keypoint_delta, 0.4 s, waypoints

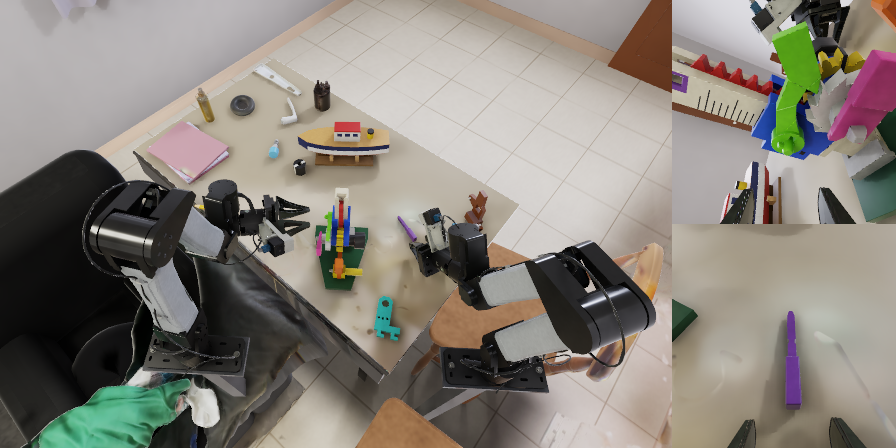R 200 829 459, -36 58 73, 90 1 44, 44. L -75 746 480, 97 14 19, -5 91 -42, 38. Camera 857, 0 85 53, 100 1 0

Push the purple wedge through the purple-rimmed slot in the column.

R488513523506500504499500499 L500500500500504498500496502
